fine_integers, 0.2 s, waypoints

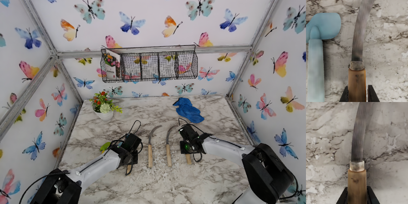R 320 -153 30, 36 3 -93, 0 -100 -3, 23. L 277 168 45, 37 2 -93, 0 -100 -3, 22. Camera -51 46 831, 68 -2 -73, -5 -100 -1
32015,-15308,3038,-30615,7,-5753,2252,27742,16790,4513,-30610,114,-5787,2197

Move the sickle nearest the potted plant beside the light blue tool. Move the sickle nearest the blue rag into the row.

31994,-15610,1587,-30890,132,-5785,1896,31884,15726,3892,-30930,419,-6031,1886
